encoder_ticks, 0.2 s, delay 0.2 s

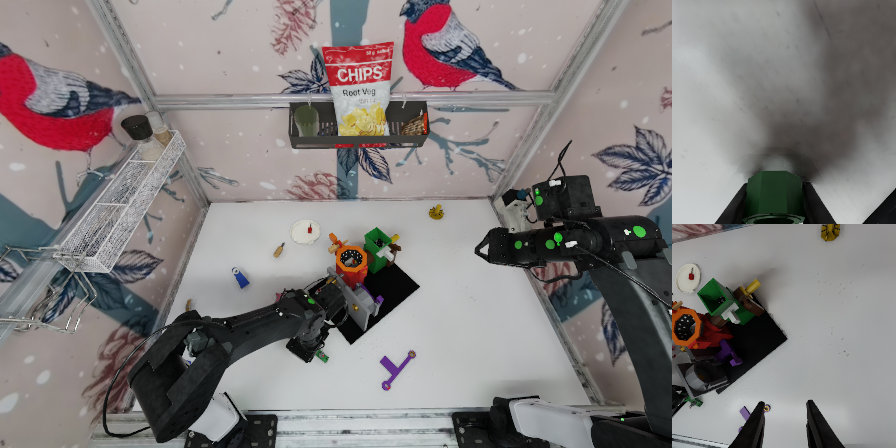R joints 4 75 96 -78 -9 11, 290 -261 304, 50 20 -84, -1 -97 -24, 30. L joints -45 92 50 -48 -3 -101, 183 135 19, 2 3 -100, 83 -55 0, 34. Camera -51 62 798, 65 0 -76, -1 -100 -1
2097,2904,3138,1159,1947,2169,30,1536,3089,2618,1499,2018,894,34

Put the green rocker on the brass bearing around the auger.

2197,2875,3077,1216,2039,2132,31,1567,3047,2668,1426,2023,936,0
